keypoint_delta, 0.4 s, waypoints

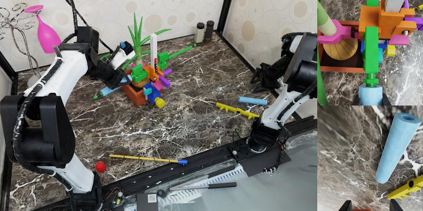R 398 645 617, -35 92 18, -4 17 -98, 46. L -120 531 541, 51 76 41, 64 -2 -77, 23. Camera 730, 0 78 62, 100 0 0

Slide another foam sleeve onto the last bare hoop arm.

R509506498511516477493492467 L500500500485501518515500482
